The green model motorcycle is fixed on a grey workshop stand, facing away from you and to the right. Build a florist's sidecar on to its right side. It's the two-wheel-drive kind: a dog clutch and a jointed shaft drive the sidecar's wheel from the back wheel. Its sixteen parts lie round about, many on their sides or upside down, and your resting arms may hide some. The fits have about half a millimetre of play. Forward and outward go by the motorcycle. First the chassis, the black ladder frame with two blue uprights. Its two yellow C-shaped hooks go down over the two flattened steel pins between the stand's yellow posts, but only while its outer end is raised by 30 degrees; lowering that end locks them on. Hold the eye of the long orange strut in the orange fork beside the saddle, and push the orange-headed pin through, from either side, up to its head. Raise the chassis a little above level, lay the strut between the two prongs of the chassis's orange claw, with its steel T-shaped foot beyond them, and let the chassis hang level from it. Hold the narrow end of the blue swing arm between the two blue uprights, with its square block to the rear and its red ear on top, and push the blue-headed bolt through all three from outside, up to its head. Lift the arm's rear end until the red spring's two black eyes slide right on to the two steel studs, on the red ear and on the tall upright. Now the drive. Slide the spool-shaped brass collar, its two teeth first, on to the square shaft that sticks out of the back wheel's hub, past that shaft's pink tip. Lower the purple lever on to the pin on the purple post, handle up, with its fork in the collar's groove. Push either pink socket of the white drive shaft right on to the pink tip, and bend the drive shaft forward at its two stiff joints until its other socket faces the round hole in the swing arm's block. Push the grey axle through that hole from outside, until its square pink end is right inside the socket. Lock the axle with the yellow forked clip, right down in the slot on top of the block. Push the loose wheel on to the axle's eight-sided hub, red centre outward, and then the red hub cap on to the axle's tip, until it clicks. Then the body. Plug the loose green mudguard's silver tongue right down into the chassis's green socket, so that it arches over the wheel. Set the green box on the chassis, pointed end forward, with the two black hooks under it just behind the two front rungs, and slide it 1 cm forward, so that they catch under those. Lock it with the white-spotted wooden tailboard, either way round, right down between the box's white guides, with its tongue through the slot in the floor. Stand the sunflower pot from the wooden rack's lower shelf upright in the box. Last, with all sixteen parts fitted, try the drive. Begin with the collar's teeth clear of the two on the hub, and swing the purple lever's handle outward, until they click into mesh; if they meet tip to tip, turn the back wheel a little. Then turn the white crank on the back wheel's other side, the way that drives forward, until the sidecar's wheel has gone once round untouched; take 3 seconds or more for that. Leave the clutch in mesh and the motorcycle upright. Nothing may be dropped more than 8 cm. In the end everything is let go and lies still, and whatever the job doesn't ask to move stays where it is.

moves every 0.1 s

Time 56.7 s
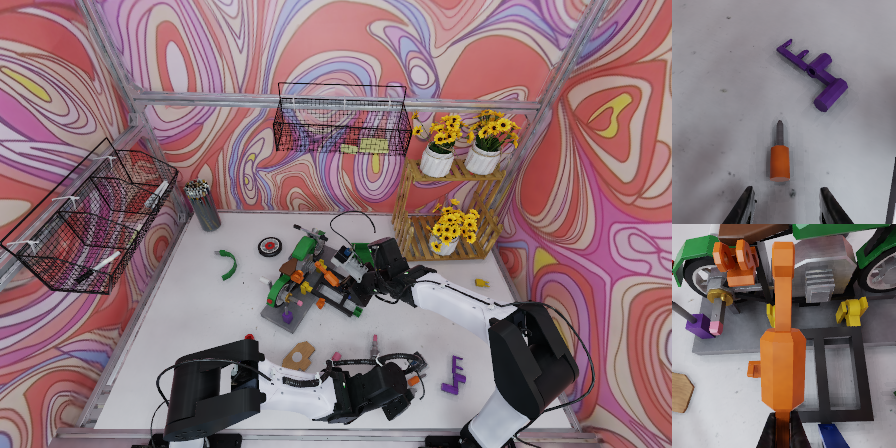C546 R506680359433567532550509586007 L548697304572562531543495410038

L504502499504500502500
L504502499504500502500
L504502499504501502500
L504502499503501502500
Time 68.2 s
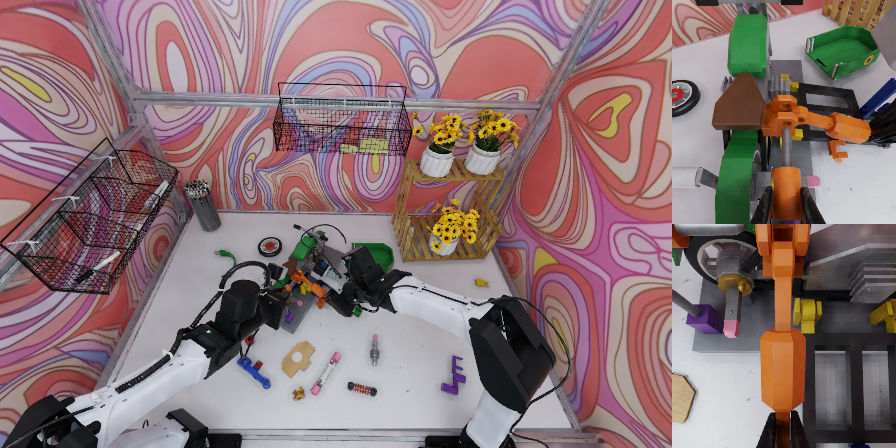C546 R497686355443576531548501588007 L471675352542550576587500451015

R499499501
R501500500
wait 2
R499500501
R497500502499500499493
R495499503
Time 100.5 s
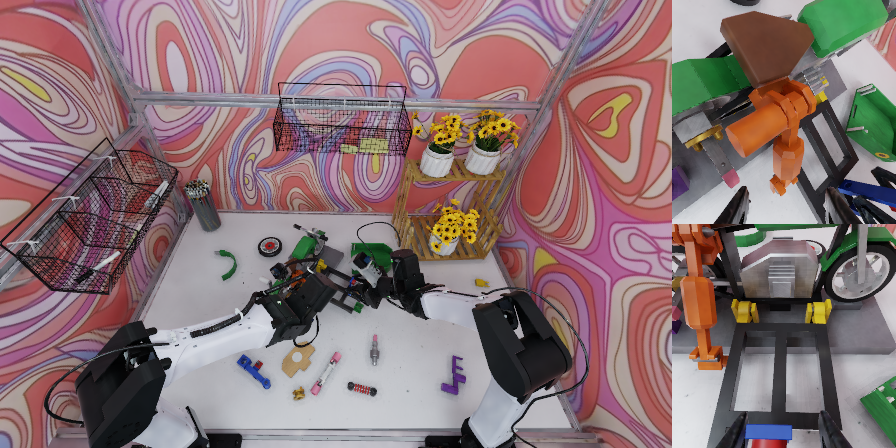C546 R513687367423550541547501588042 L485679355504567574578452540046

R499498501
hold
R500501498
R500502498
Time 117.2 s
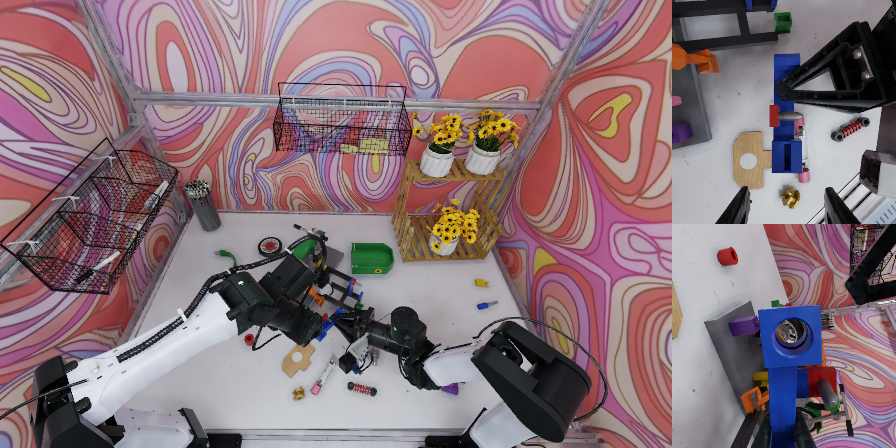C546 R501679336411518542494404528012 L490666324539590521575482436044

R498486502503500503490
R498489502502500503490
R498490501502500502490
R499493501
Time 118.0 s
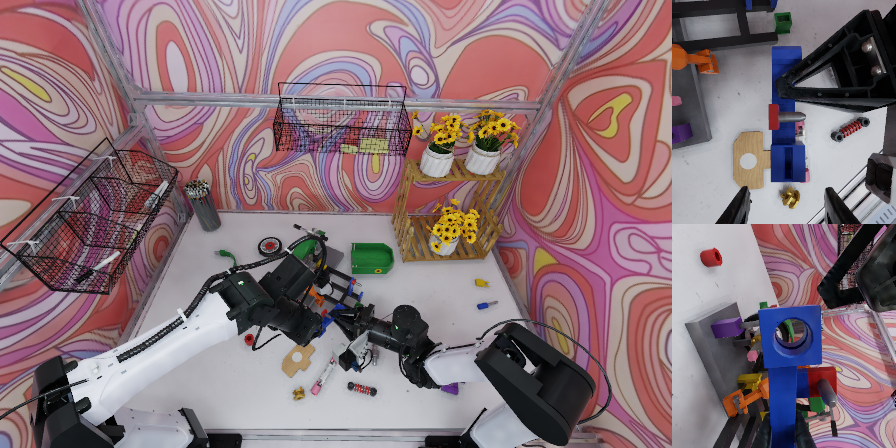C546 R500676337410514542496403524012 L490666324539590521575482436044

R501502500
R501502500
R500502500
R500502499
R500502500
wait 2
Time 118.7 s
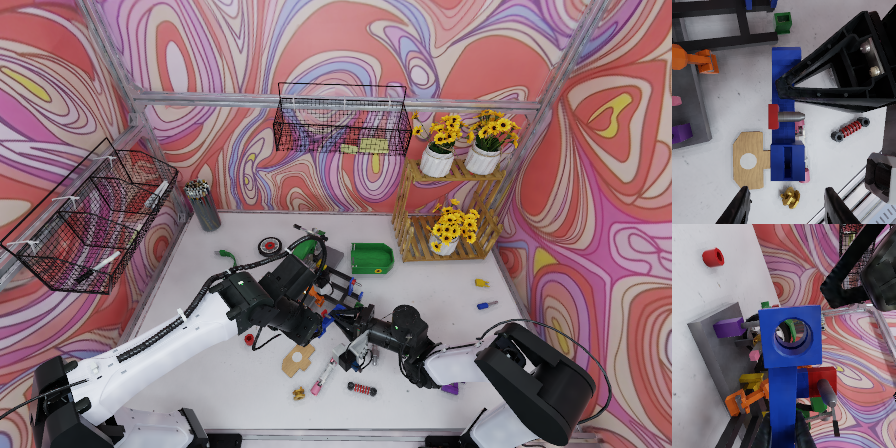C546 R500676337410515542496403525012 L490666324539590521575482436044

hold
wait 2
L505505503500499498500
L510509506500498497500
L510511505500498497500
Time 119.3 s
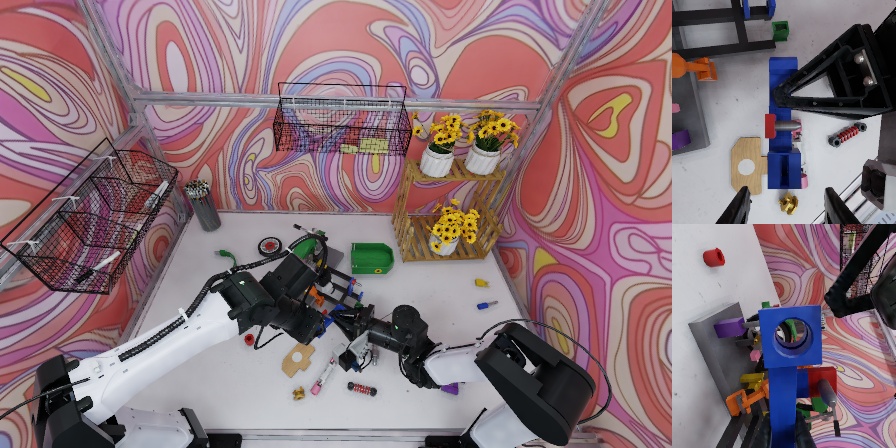C546 R500676337410515542496403525012 L492665325541588522575481436044

L507516504
L504518502
L503519501
L502518501
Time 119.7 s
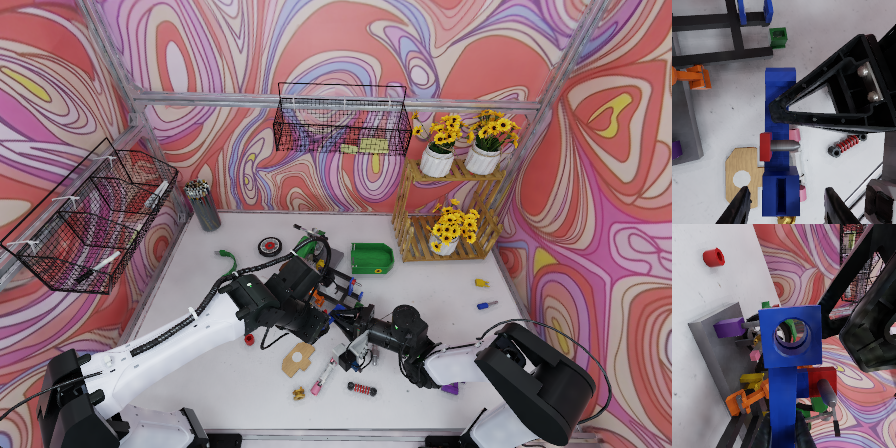C546 R500676337410515542496403525012 L494668326542588523575480436044

L501517499498500502500
L499517498498500502500
L498518497497500503500
L497518496497500503500
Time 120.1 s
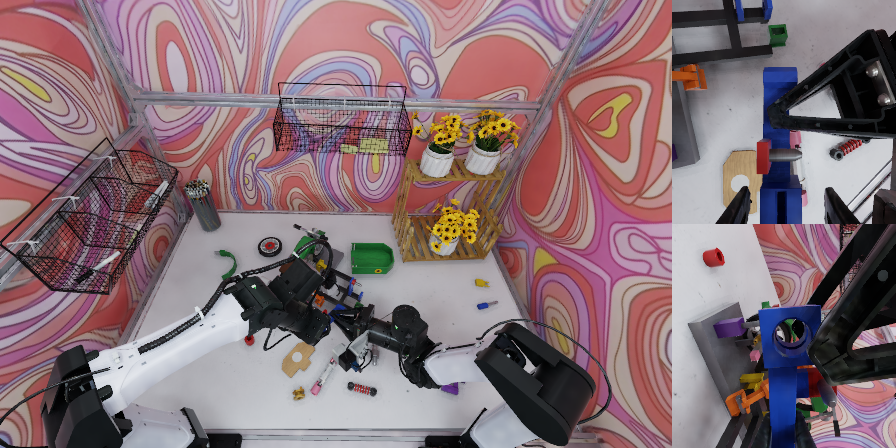C546 R500676337410515542496403525012 L495671327542588522575480436044

L497515497497499503500
L497512497498499502500
L497510497
L496510497498499502500
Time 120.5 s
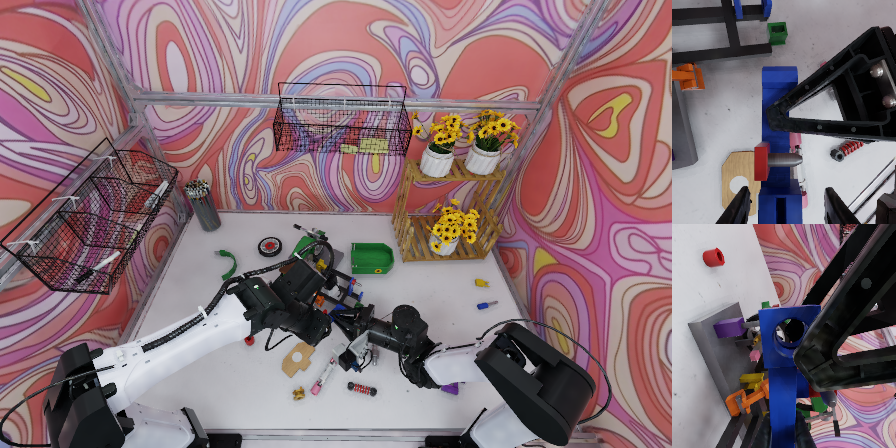C546 R500676337410515542496403525012 L495672327542588521575480436044

L496510497498499502500
L496509497
L497505498
L499502500
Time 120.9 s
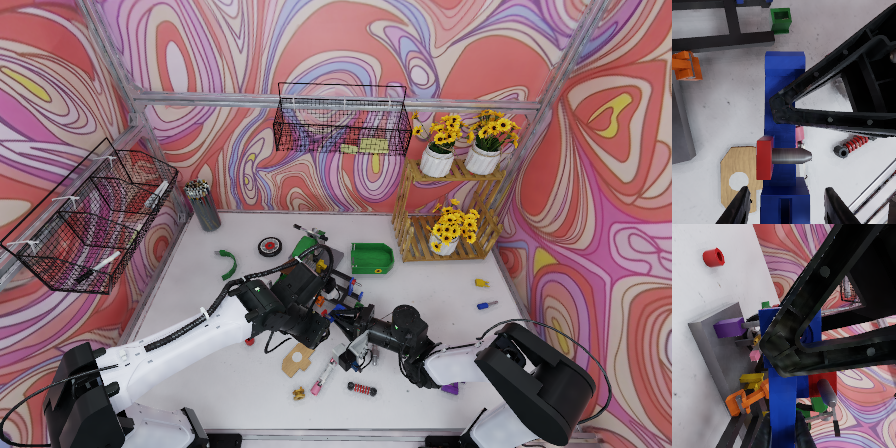C546 R500676337410515542496403525012 L494674326540589520575480437044

hold
hold
L500500501500500501460
L500500500500500500460
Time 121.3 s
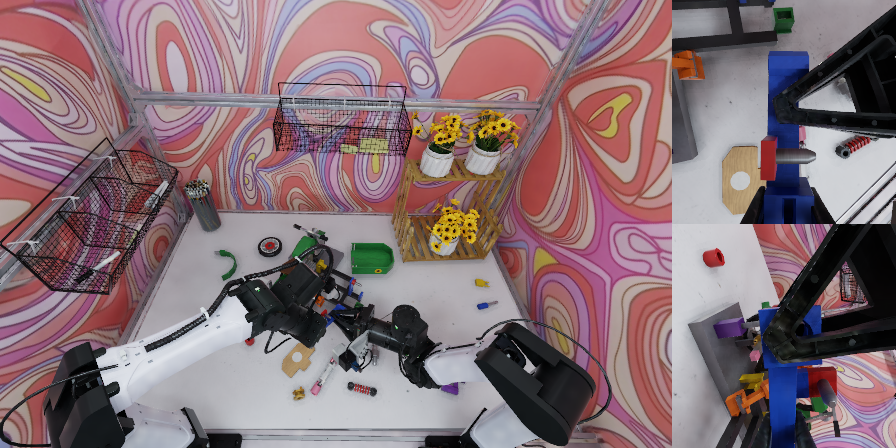C546 R500676337410515542496403525012 L494674326539590521576481437024

L500500500500500500477
L501499500500501500477
L501499500500501500477
hold
R500500500500500500514
R500500500500500500513
R500500500500500500511
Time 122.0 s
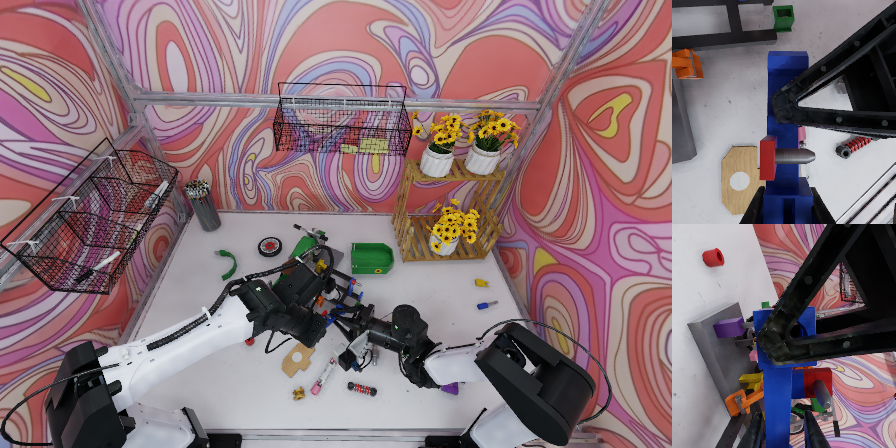C546 R500676337410515542496403525024 L494675326539590520576481438024

L500497500
L500496500
L500496500
L500497500
L500497500
L500497500
L500497500
L500497500
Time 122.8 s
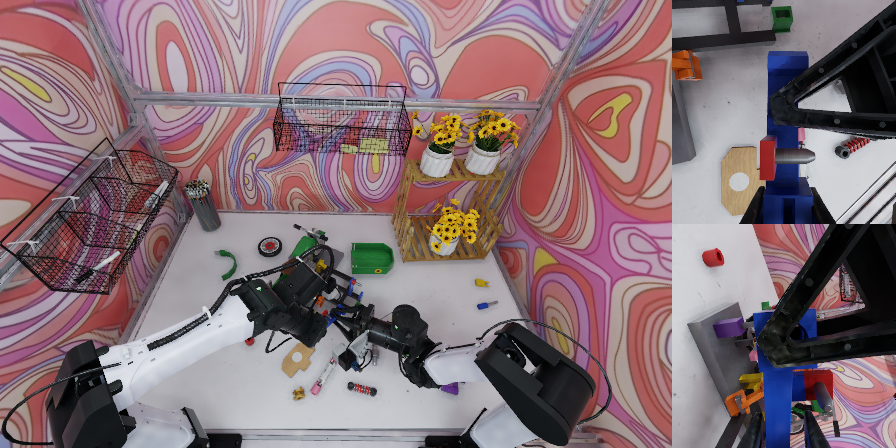C546 R500676337410515542496403525024 L494675326539590520575481437024

L499498500
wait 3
R506501495499499500500
R510502491499498499500
R515502489
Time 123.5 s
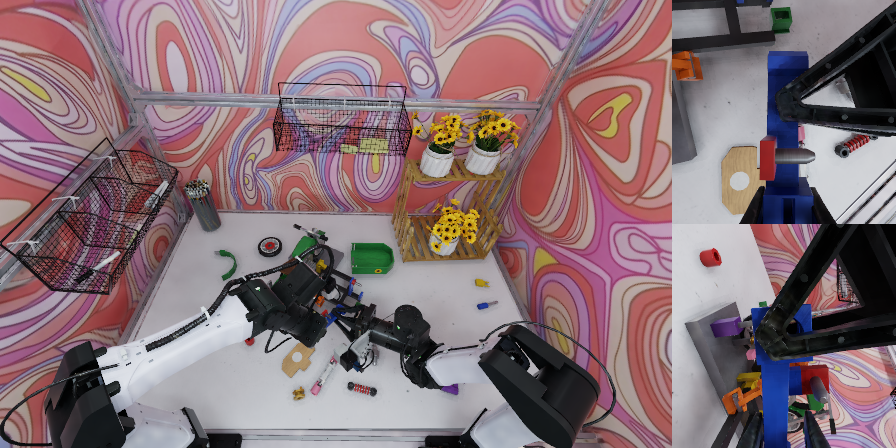C546 R501675336410513542497403524024 L494674326540590520575481437024

R516504489
R515506490498499498500
R512507491
R511507492
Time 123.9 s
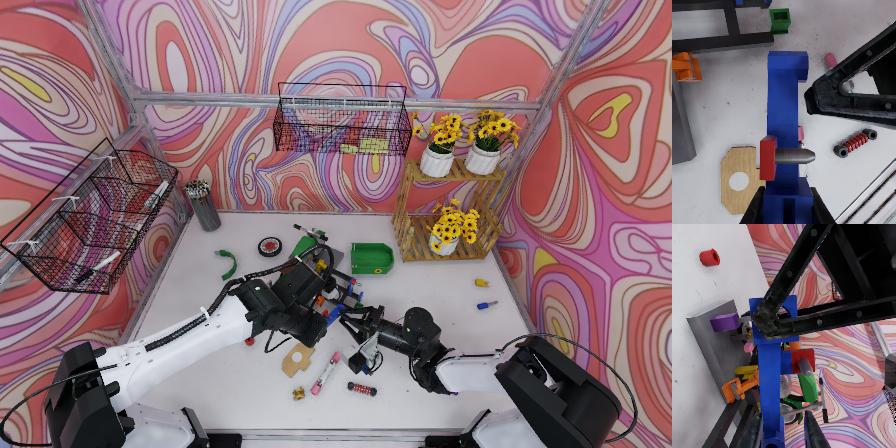C546 R505673335410512542498403524024 L494674326540589520575481437024

R511508492498499498500
R511509492498499498500
R510510492498499498500
R507509493498499498500
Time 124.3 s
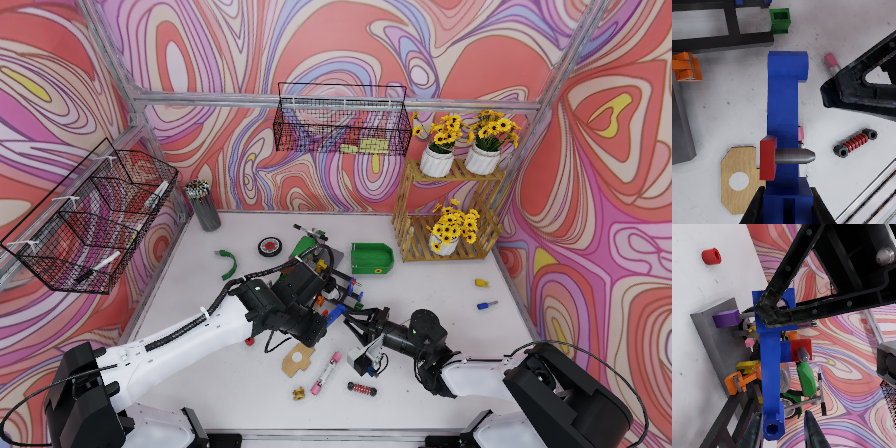C546 R508673334410512543499403524024 L494674326540589520575481437024

R504508494498499498500
R503508495498499498500
R503509495498499497500
R502510495498499497500
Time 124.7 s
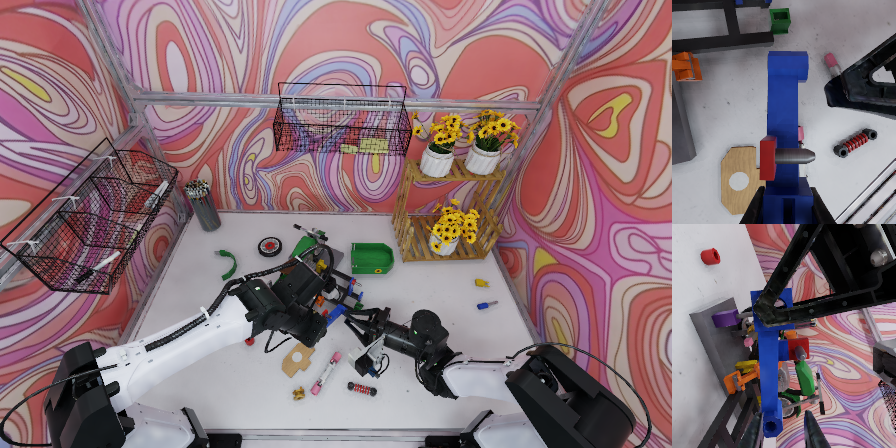C546 R509672334410511543499403524024 L494674326540589520575481437024

R502510496498499497500
R502509496498499497500
R501507497
R501504499
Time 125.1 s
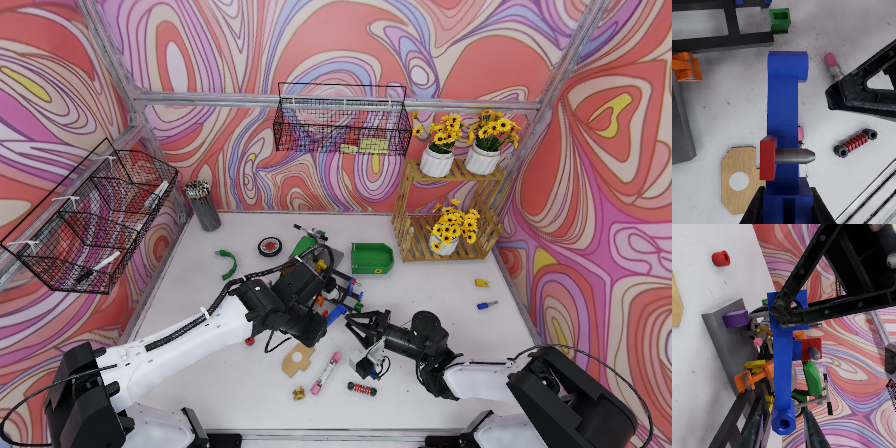C546 R509675332410514542497403526024 L494674326540589520575481437024

hold
hold
hold
hold
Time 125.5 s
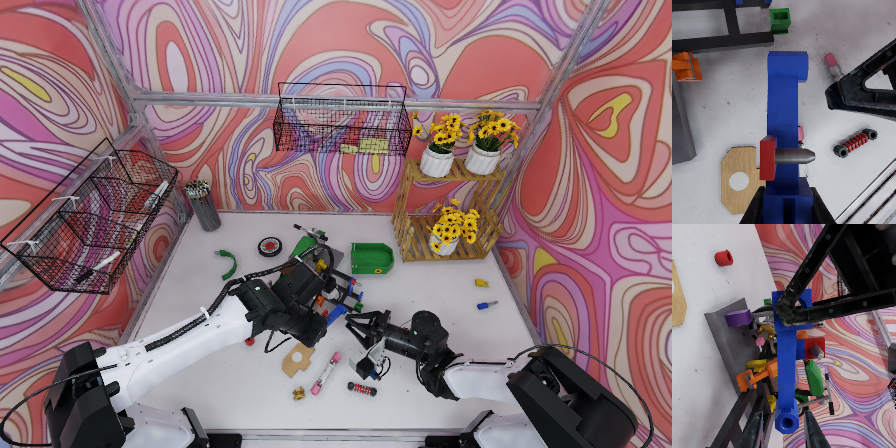C546 R509675332410515542496403526024 L494674326540589520575481437024

R508501501496503501516 L508509507503497500490
R517502502491507502516 L516517515507495501490
R522504503485512502509 L524525525513491501490
R522505505481515503500 L528530531516488502490
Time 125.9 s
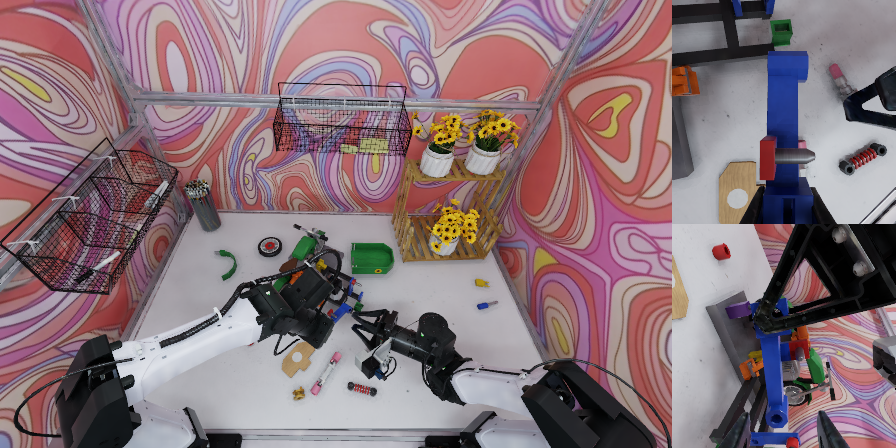C546 R513674332412515545498404529039 L497677328539589525576484437024

R515508505483512502500 L520521527514488500490
R517513507481514502500 L518511530515487498490
R519516508478516502500 L517505532517486497490
R522514508477519504500 L517508530516488497490
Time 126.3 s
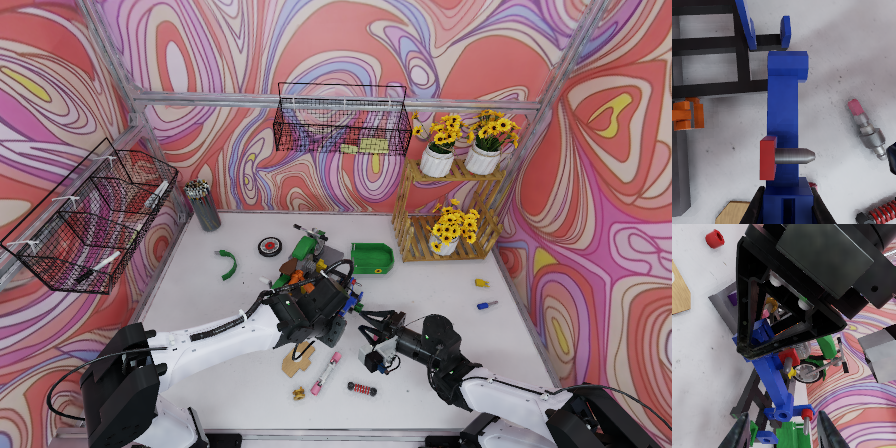C546 R518675333418521553506411544040 L504683335534585541582495443024

R524512510476521505500 L516511526514489498490
R525515510475522505500 L513511523511491499490
R526517510475522505500 L513510522510492499490
R526516510476523505500 L512510521506494499490
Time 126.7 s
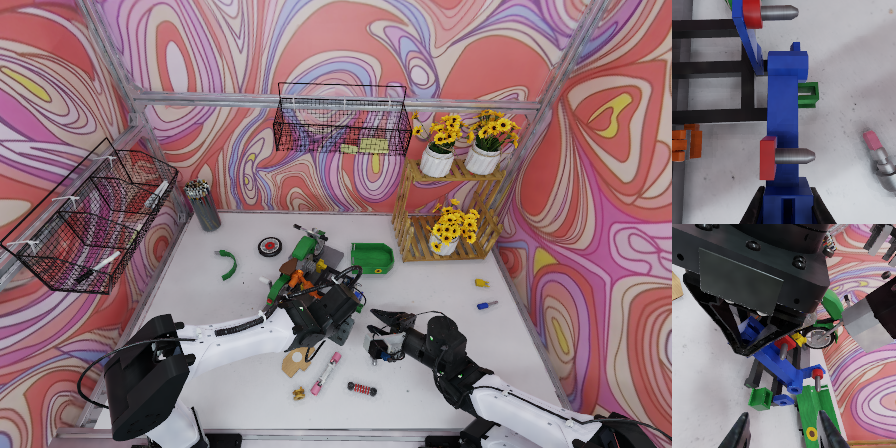C546 R524676335426527562518420557040 L507687340531581549585500447024

R526515510477523505500 L512509521504496499490
R526513510478524506500 L510503517503497498490
R526509512480525507500 L509497513504497497490
R525505513481526508500 L506495510504498497490
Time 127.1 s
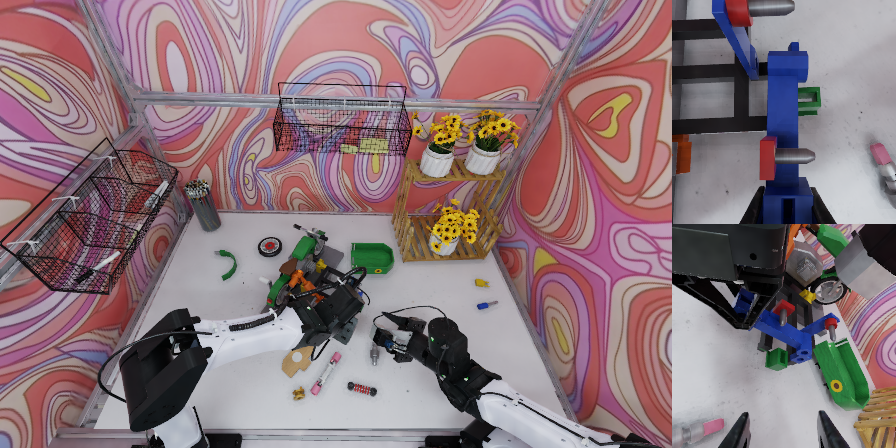C546 R532682336440540570536436567040 L509690342529581550585501448024

R525502514483526508500 L505496510503498498490
R525501514484527509500 L505496509503498498490
R526501513485527509500 L505496509503497498490
R526501513486527509500 L504497509503498498490
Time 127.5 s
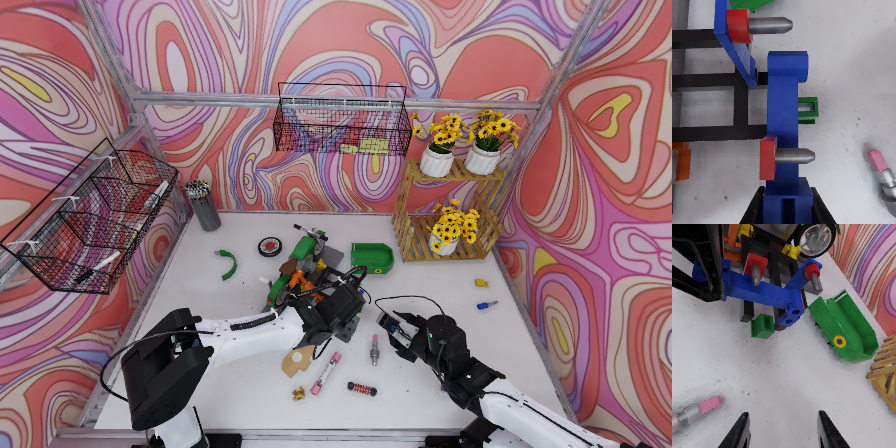C546 R539685338455549575555449566040 L510690343530580552586501448024

R527500513487528509500 L501499506
R527499513489528509500 L499500503
R526499513490529509500 L498500501
R527500513490529509500 L498501500
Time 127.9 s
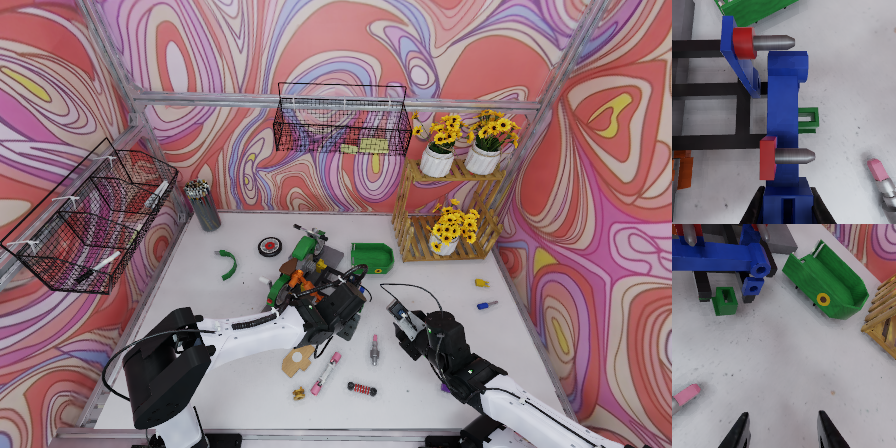C546 R547687341470556578573461556040 L511689344531579554586501449024

R527500513491529509500 L499501499
R528500513492530509500 L499501499
R527500512493530509500
R527500512494530508500
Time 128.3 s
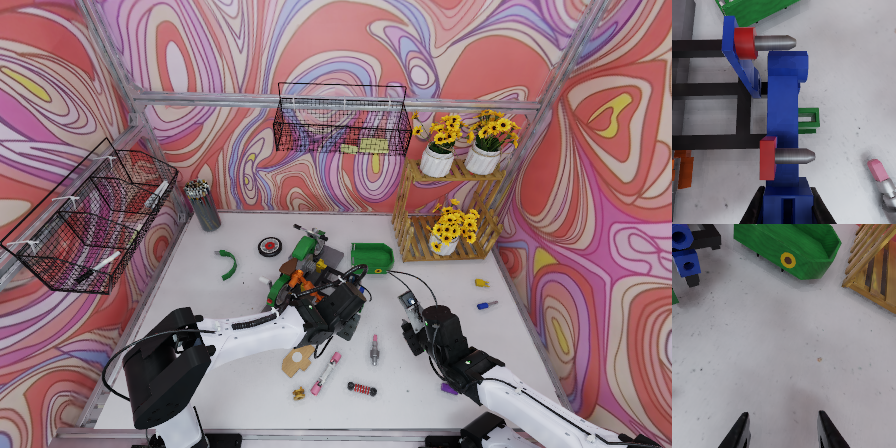C546 R553689342485562577587470540040 L511689345531579554586501449024

R527499513496531508500
R528498513497531508500
R529498513498532507500
R529498513499532507500
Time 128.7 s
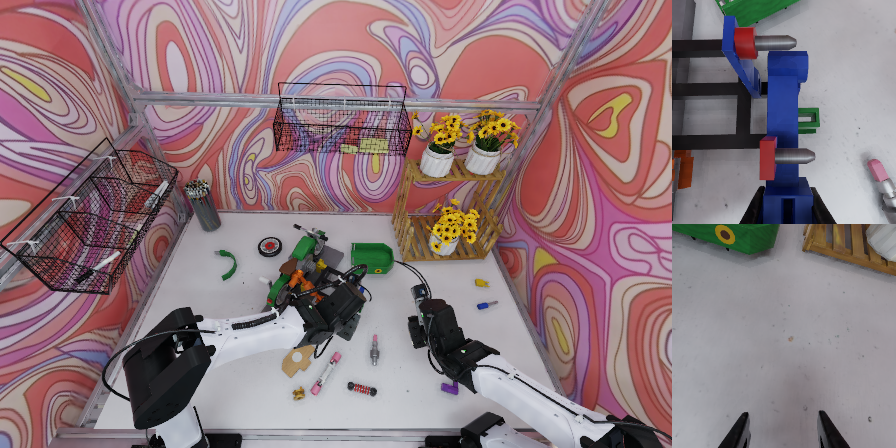C546 R562692345504567574597479514040 L511689345531579554586501450024

R529498513500532506500
R529499512501532505500
R530498512502532505500
R530498512503532504500
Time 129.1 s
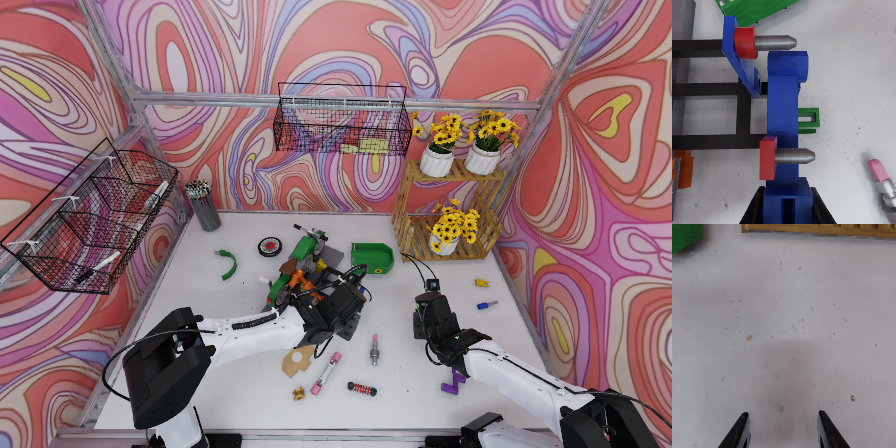C546 R570694347521570568598483487040 L511689345531579554586501450024

R531498512504532503500
R530499511505532502500
R531499511506532501500
R531498510507532500500
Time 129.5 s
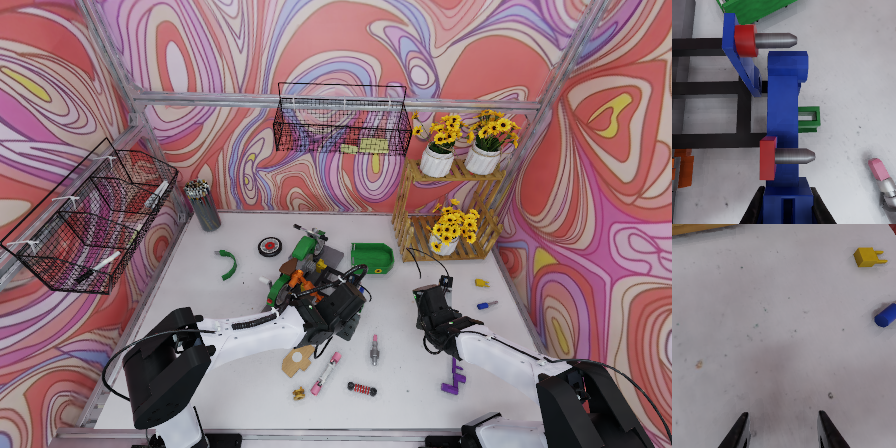C546 R578696350538570560591486460040 L511689344530579553586501450024

R532498511508532500500
R532498510509532499500
R533499510509532498500
R533499509510531496500
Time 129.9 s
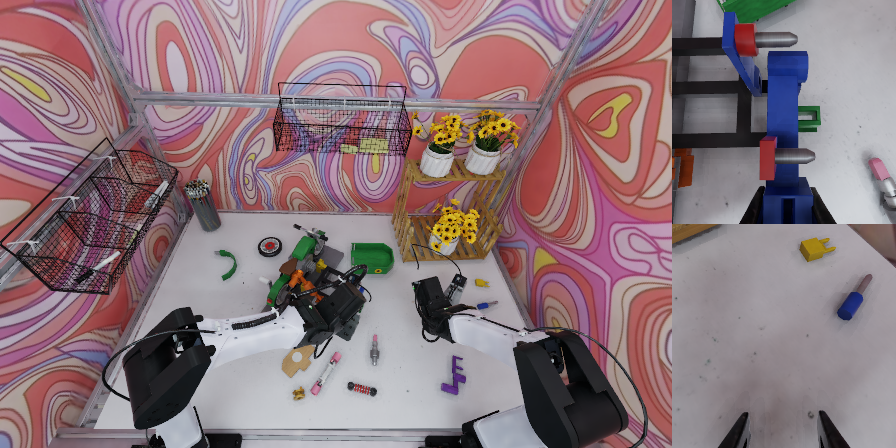C546 R586698352553568550575489435040 L511689344530579553586501450024

R533499509510531495500
R533499508511530493500
R534499508512530492500
R534499507513529491500
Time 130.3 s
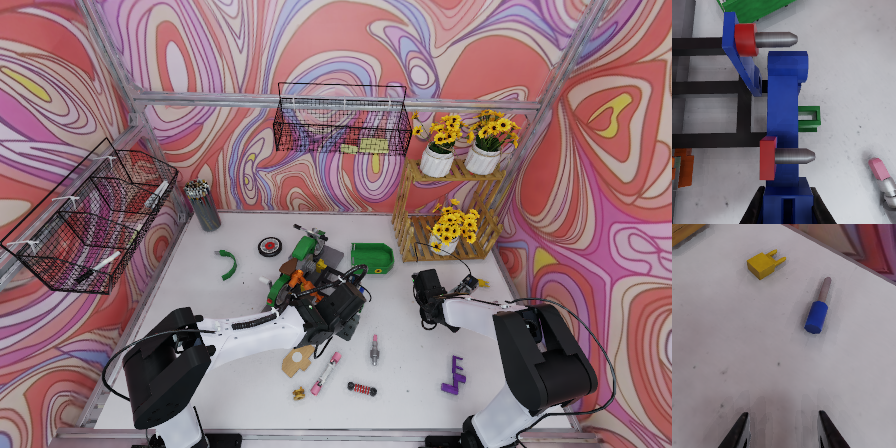C546 R593700355566564540557492419040 L511689344530579553586501450024

R534499506513528490500
R525496504511521491500
R522495504508515491500
R520495503506511492500
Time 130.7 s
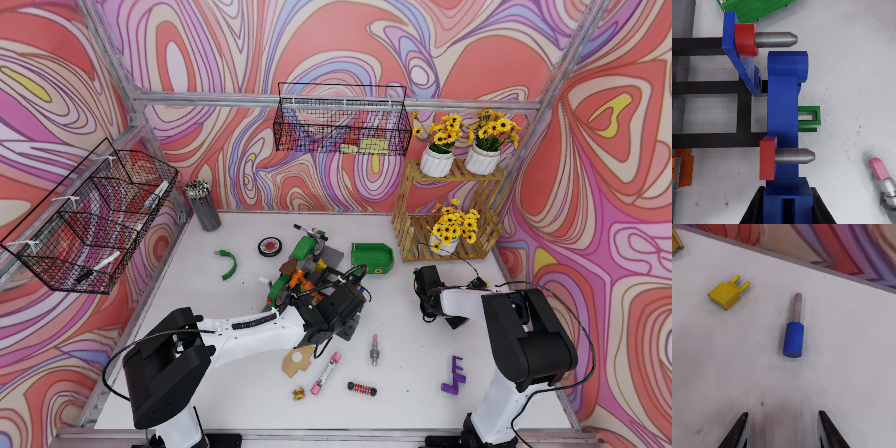C546 R601702357576558530538498407040 L511689344530579553586501450024

R520497504504509492500
R518497504504507493500
R514497505504506493500
R513496506504505493500
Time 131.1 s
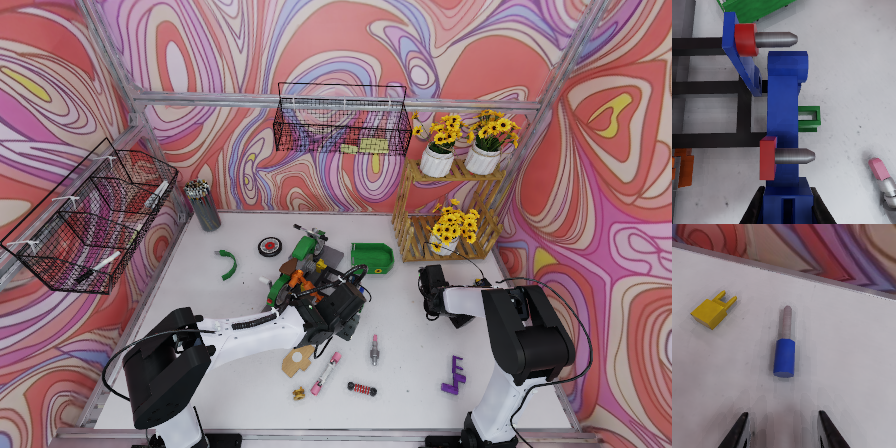C546 R606703357579555527532500405040 L511689344530579553586501450024

R513498505503505493500
R513497505502505494500
R511496505502504494500
R508495504501503494500
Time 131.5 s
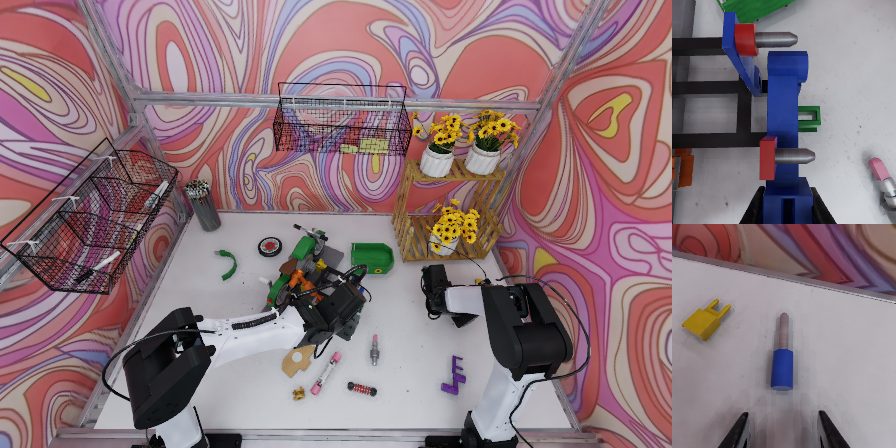C546 R608704358580554526530502404040 L511689344530579553586501450024

R506495503501502494500
R505496502500502494500
R505496502500502494500
R505496501499502494500
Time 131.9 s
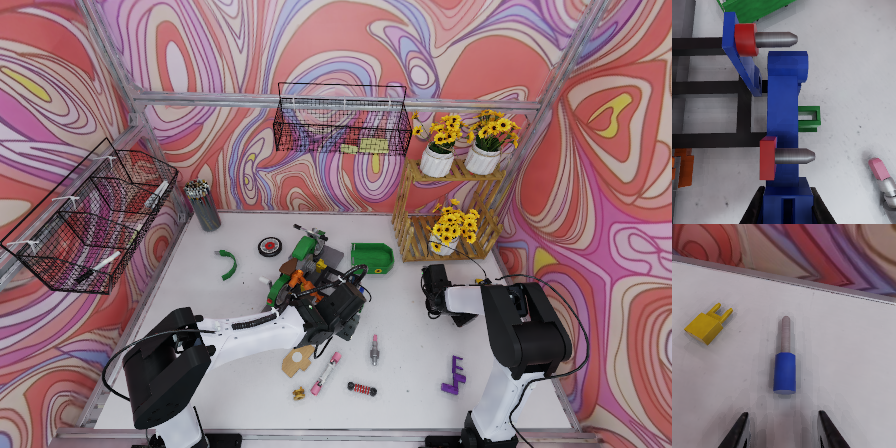C546 R609704358581553526529502404040 L511689344530579553586501450024

R504496501499502495500
R503496500500501496500
R502498499
R501500498
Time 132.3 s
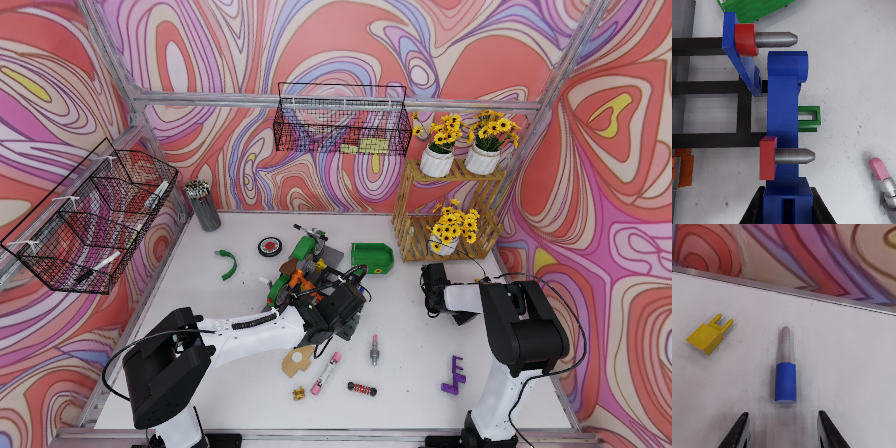C546 R610702359583549525528501404040 L511689344530579553586501450024

hold
R500502499
R500502499
R499502499
